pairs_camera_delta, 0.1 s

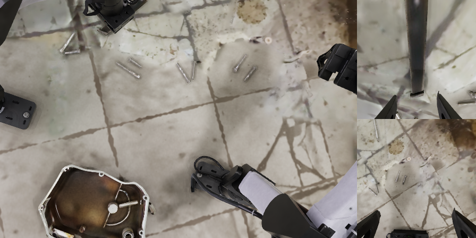R 316 -95 644, -4 -32 95, 92 35 16, 92. L -168 -250 843, -15 8 98, 68 73 4, 50. Camera 874, 18 -10 -98

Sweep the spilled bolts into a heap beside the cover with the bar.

L: position x=-13 y=+13 z=+24 rotation rx=-1.3 ry=-2.0 rz=-1.4 grip=-1
